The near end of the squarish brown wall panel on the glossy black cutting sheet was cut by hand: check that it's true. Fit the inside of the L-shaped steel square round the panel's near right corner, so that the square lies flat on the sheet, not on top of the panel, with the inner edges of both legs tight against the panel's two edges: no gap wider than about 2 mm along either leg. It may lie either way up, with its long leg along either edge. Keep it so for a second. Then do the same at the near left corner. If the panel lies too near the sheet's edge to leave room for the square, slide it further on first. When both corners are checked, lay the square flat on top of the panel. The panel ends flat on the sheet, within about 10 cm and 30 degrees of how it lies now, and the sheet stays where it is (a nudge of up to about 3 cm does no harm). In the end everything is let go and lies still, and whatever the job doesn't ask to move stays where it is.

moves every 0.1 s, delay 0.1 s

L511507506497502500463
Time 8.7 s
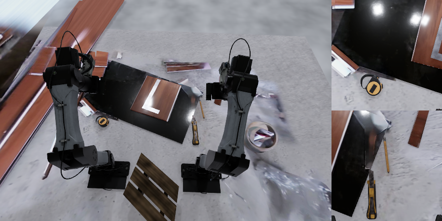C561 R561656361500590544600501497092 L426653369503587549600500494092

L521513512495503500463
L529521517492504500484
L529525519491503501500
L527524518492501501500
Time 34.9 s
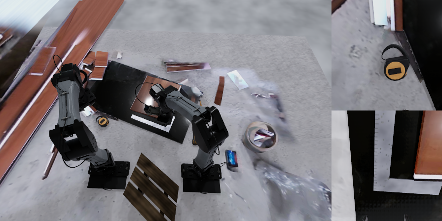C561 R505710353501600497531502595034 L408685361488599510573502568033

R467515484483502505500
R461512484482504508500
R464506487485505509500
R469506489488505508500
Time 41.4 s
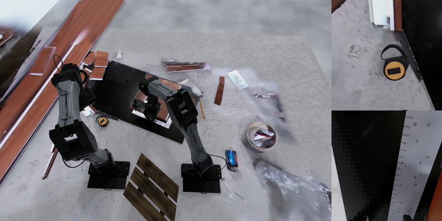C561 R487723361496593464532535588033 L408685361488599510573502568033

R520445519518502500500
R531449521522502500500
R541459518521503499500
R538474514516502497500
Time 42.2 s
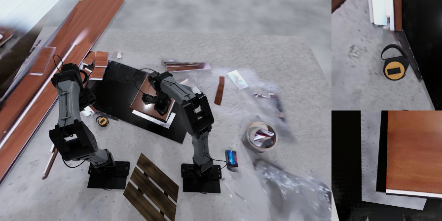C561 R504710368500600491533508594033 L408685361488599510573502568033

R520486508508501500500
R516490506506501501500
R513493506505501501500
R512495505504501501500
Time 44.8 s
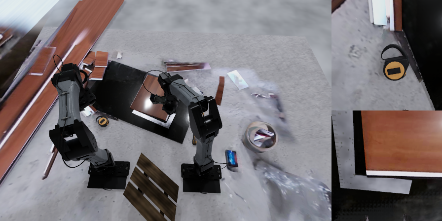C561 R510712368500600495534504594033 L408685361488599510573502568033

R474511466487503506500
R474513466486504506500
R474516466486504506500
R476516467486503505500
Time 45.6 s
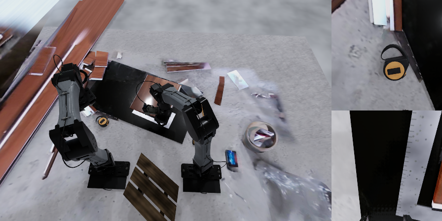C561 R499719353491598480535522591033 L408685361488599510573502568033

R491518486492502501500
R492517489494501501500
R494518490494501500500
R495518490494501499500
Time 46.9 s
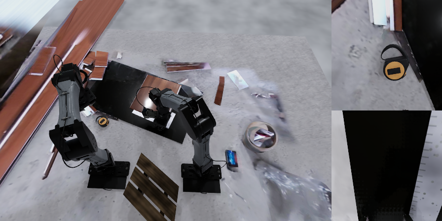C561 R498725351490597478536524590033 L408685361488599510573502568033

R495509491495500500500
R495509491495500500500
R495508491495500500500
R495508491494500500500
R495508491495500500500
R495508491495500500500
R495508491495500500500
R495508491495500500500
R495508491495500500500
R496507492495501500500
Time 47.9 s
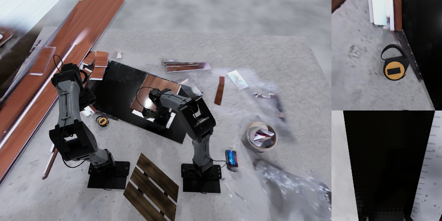C561 R498726350490597477535525590033 L408685361488599510573502568033

R497505495496501500500
R498504502497501500500
R500503509497500500500
R500503516
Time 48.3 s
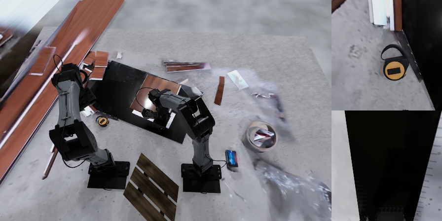C561 R498726350491596475536526589033 L408685361488599510573502568033

R501503521
R501504520
R502504525
R502504529504499500500
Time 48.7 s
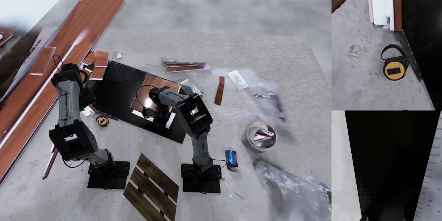C561 R498726351490594469536533587033 L408685361488599510573502568033

R503504532505499500500
R504504528506499499500
R505504528506499499500
R506505529506499498500
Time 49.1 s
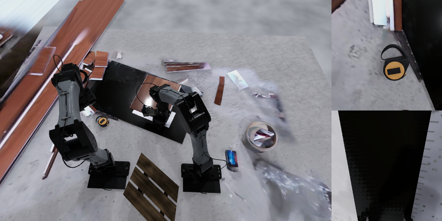C561 R497726353488594467536535587033 L408685361488599510573502568033

R507505530506500498500
R509505530507500498500
R510505530507499497500
R510505527507499497500
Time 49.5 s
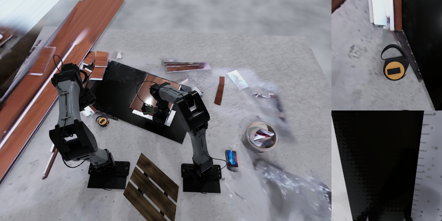C561 R496726356486594467535535587033 L408685361488599510573502568033

R510505524507499496500
R510505523507500496500
R510505523507500496500
R510505523507500496500
R510505523507500496500
R510505523507500496500
R510505523507500496500
R509499517507500496500
R508494512507500496500
R509477510507500496500
R511460509507500496500
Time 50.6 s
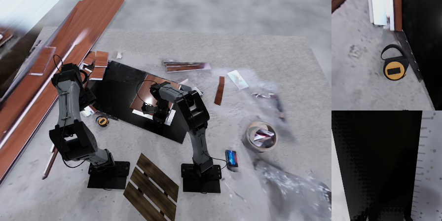C561 R497726356487593467535536587033 L408685361488599510573502568033

R516447518515500495500
R515440531524500496500
R522451536526500495500
R527466535523501494500
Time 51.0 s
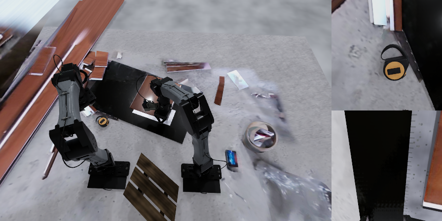C561 R501712360493598479535522591033 L408685361488599510573502568033

R529478531518502493500
R526483527515501493500
R519485520512500495500
R516489517510499497500
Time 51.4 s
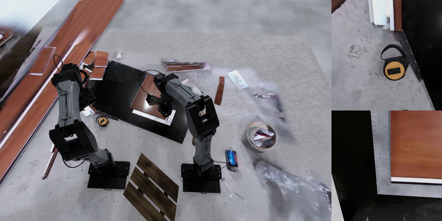C561 R507710365498599490538510592033 L408685361488599510573502568033

R514492515508499498500
R514495513507499498500
R514496510506499498500
R514497509505500498500
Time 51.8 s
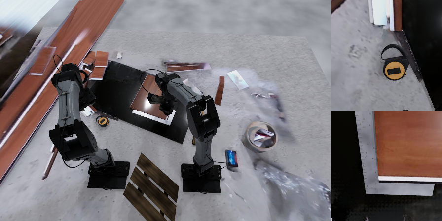C561 R508711368498600494537506593033 L408685361488599510573502568033

R514497509505500498500
R513497510505500498500
R511496508505500498500
R510494507504500498500
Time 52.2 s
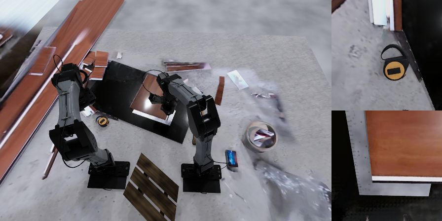C561 R510712369498600495537505593033 L408685361488599510573502568033

R509493505504500498500
R509493506504500499500
R509493505504500499500
R509492506504500499500
R508491506504500498500
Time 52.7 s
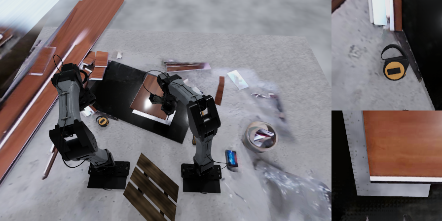C561 R510713369499600495537505593033 L408685361488599510573502568033

R508491506504500498500
R508491506504500499500
R507491506504500499500
R508491506504500499500
R508491506504500499500
R508491506504500498500
R508491506504500498500
R508491506504500498500
R508491506504500499500
R508491506504500499500
R507491506504500499500
R505491505504500499500
R505491505504500499500
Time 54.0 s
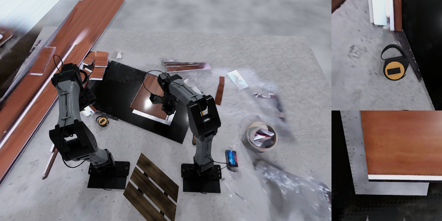C561 R511713370499600495537505593033 L408685361488599510573502568033

R505491505503500500500
R504491504503500500500
R504491505503500500500
R504491505504500500500
R504491505504500500500
R512497516505500499474
R519503528507500498474
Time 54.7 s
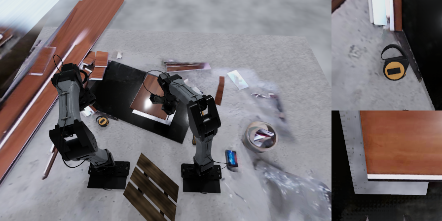C561 R511713370499600496537504593018 L408685361488599510573502568033

R525510536509500497489
R526518536508500496500
R523520529505499495500
R520523520502498495500
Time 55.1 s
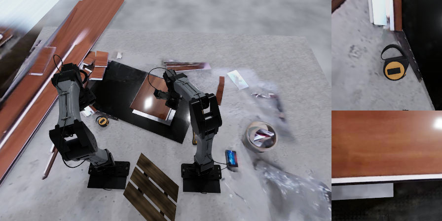C561 R517716382499600507539494592005 L408685361488599510573502568033

R517522516501498495500
R515521513501499496500
R513517508500499496500
R510516503499500496500
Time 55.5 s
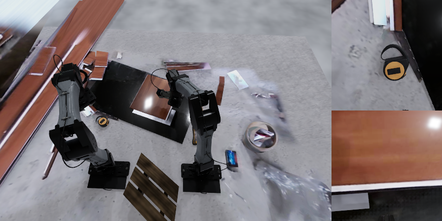C561 R520721386501600509537491592004 L408685361488599510573502568033

R508516501499500497500
R507517500499500497500
R507515499498500497500
R507514500498500497500
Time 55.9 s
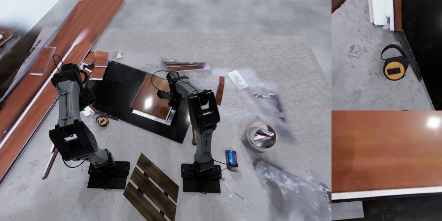C561 R520725386501600509537491592004 L408685361488599510573502568033

R507514500
R507515500
R507513499
R507510500
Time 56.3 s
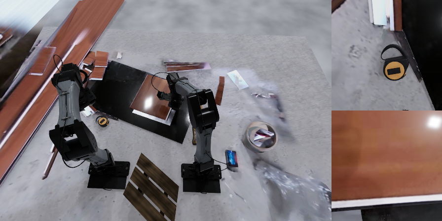C561 R520727387502600509537491593004 L408685361488599510573502568033

R507508500
R507507500
R507507500
R507507500
R507507500
R507507500
R507507500
R502506494 L500500500500500499515
R498505488 L500500500500500499515
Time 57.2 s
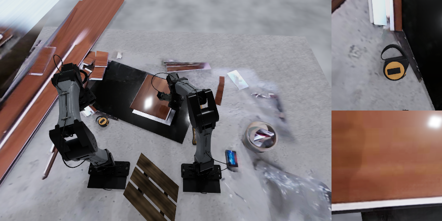C561 R520727386502600509537491593004 L408685361488599510573502568040

R497505483 L500500500500500500507
R496505478
R497505471497501498500
R496505466496501499500
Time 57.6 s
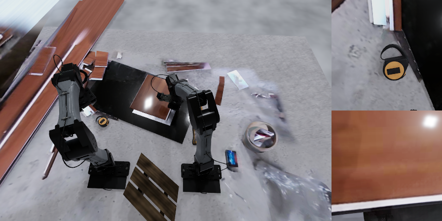C561 R520727384504599513537487592004 L409685361489599510573501568047

R496505464496501500500
R495505463496501500500
R495505462495500500500
R494505463495500501500
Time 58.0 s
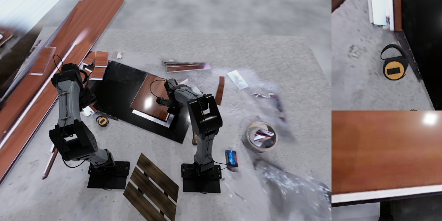C561 R520727376505599513537486592003 L409685361489599510573501568047

R495498471495500501500
R495490479495500501500
R493475486496500502500 L512502499500499499500
R490461493 L524504499
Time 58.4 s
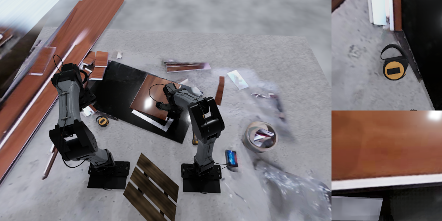C561 R521727368508600505536492593003 L409685361489599510573501568047

R486456504504501504500 L527505497499498499500
R489453511508503506500 L531508494498495498500
R497456507506506506500 L535511492497493498500
R503457503505508505500 L541513491496492498500
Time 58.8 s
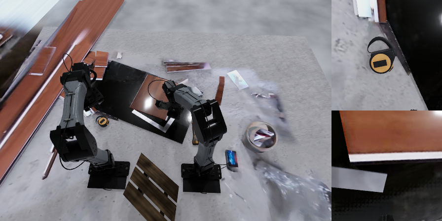C561 R520717366508600504537493593003 L420685363491599512574499567047

R500466506505506505500 L527510490496492499500
R504470507505510506500 L525510490496491499500
R507472505504513506500 L529511490496492500500
R510470503504517506500 L538513490496492500500
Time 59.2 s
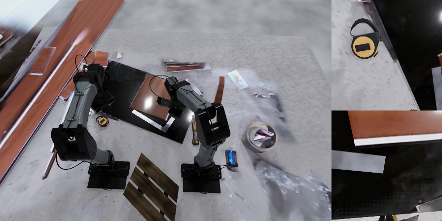C561 R523711365507600503544494589003 L432687362493599510572498569047

R505473506506513506500 L524511491496492500500
R505473505506514506500 L523513491496491501500
R508474503505515506500 L527515491495492501500
R512472502505517506500 L536518490494493500500
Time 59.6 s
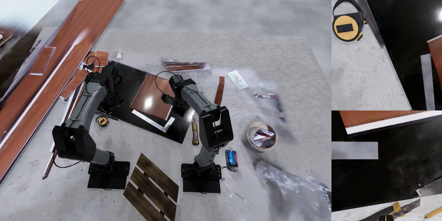C561 R527707364505600503556494583003 L444688360494599509570497571047

R507475504506513505500 L523516492495492501500
R507475503506514505500 L524517493495491501500
R509475502505515505500 L529518494496492501500
R514473501505518506500 L537520495495493500500
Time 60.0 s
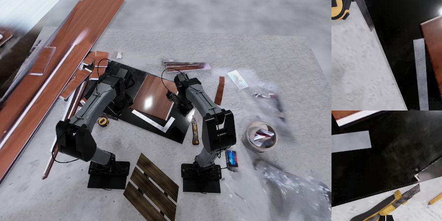C561 R531703363504600504567494574003 L454691359495600507568498573047

R509475504506513505500 L525516495495493501500
R508476503506513505500 L525515496496492500500
R510476502506514505500 L531514497497492499500
R514474500506517505500 L540515498497493499500
